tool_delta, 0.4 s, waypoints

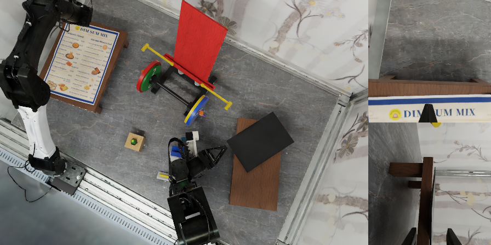R 127 933 73, 84 7 53, 6 -100 4, 34. L -357 888 545, 14 93 35, 96 -3 -29, 0. Camera 1022, -1 98 18, 100 1 0

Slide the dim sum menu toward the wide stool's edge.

R500500500500500500501 L503494518504503499500
